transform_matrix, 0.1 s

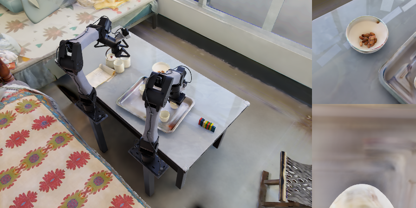R 342 -115 47, 13 4 -99, 15 -99 -2, 57. L 341 258 225, 61 -48 -63, -61 -79 1, 86. Camera -387 -638 1106, 47 43 -77, 68 -74 0
right matrix: 0.980 0.149 0.135 0.342 0.145 -0.989 0.037 -0.115 0.139 -0.017 -0.990 0.047; gripper: 0.057
left matrix: 0.496 -0.615 0.613 0.341 -0.380 -0.789 -0.483 0.258 0.780 0.007 -0.625 0.225; gripper: 0.086

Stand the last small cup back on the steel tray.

right matrix: 0.975 0.125 0.184 0.351 0.123 -0.992 0.021 -0.115 0.185 0.002 -0.983 0.045; gripper: 0.016
left matrix: 0.496 -0.616 0.613 0.341 -0.380 -0.788 -0.484 0.258 0.781 0.008 -0.625 0.225; gripper: 0.087
